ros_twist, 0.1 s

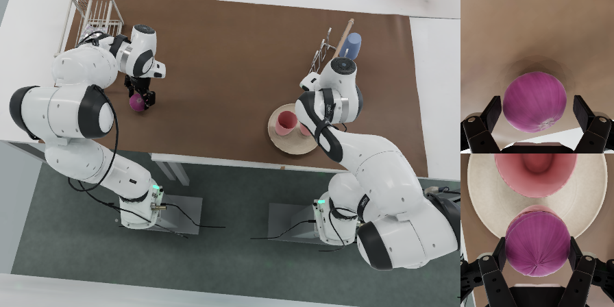R 292 -255 126, -1 0 -100, 100 7 -1, 70. L 345 444 32, -36 25 -90, -58 -81 1, 87. Camera -217 21 1193, 31 2 -95, 8 -100 1

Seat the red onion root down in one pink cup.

right_twist: {linear: {x: 0.005, y: 0.002, z: 0.006}, angular: {x: 0.00, y: 0.00, z: 0.00}}
right_gripper: {position: 0.030}
left_twist: {linear: {x: 0.000, y: 0.000, z: 0.000}, angular: {x: 0.00, y: 0.00, z: 0.00}}
left_gripper: {position: 0.088}
